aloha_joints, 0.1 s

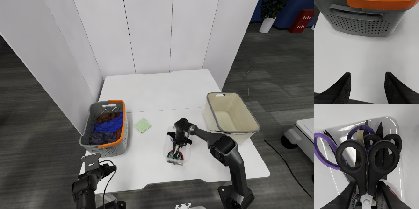R joints 34 123 -90 0 63 65, 354 -82 65, -1 0 -100, -53 -85 0, 23. L joints 17 37 -33 -7 56 10, 173 346 216, 56 11 -82, 18 -98 0, 41. Camera -94 70 936, 69 -3 -73, -7 -100 -3
[0.293, 0.646, -0.569, -0.116, 0.973, 0.166, 0.41, 0.591, 2.139, -1.566, -0.006, 1.092, 1.129, 0.23]

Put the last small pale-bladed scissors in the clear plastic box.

[0.293, 0.646, -0.569, -0.116, 0.973, 0.166, 0.42, 0.597, 2.128, -1.579, -0.006, 1.096, 1.126, 0.00]
